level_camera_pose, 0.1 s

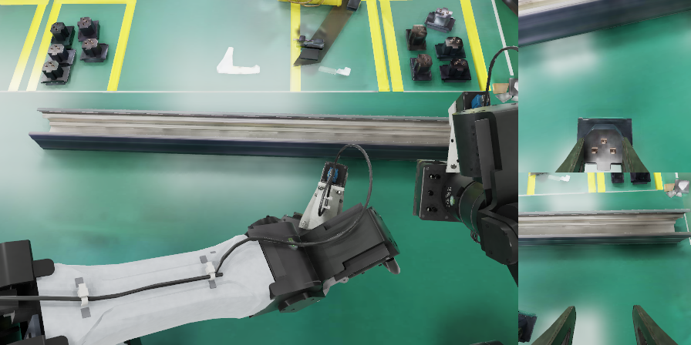R 212 532 244, 6 82 57, 100 -1 -9, 54. L 53 620 206, 18 82 54, 95 -1 -31, 32. Camera 699, -5 89 44, 100 6 0
R553633311506582557600499491054 L513655302518582554595499469032

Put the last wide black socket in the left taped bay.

L514652303518581555595498470000
